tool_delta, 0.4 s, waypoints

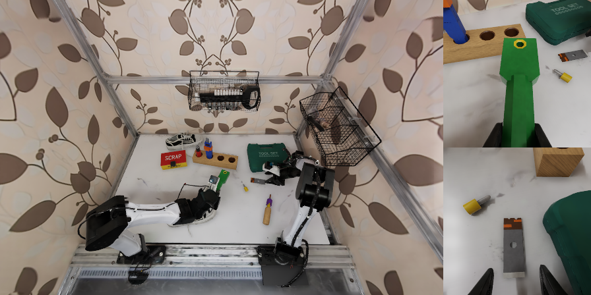R 240 858 486, -68 71 18, 23 -3 97, 47. L -38 790 377, 37 55 75, 90 0 -44, 28. Camera 912, -1 77 63, 100 1 0

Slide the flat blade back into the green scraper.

R476497527505500498501 L500500500500500500472
